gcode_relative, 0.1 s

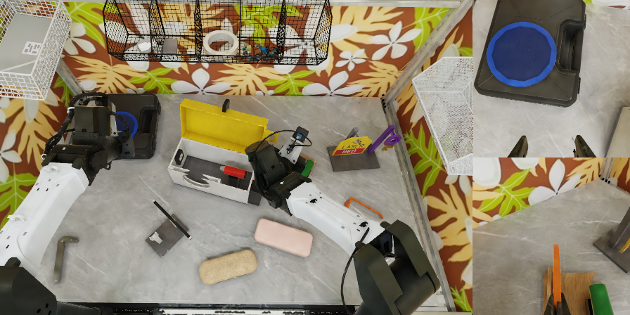R 446 -167 147, 78 -45 -44, -52 -85 -5, 5. L 444 304 177, 62 10 -78, 17 -99 0, 38. Camera 66 -2 834, 46 -1 -89, 1 -100 1

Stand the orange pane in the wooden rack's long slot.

T1 G91 G1 X-0.1 Y0.0 Z-3.1 A0.0 B0.0 C0.0 S0.0
T2 G91 G1 X0.0 Y0.0 Z0.0 A0.0 B0.0 C0.0 S38.2
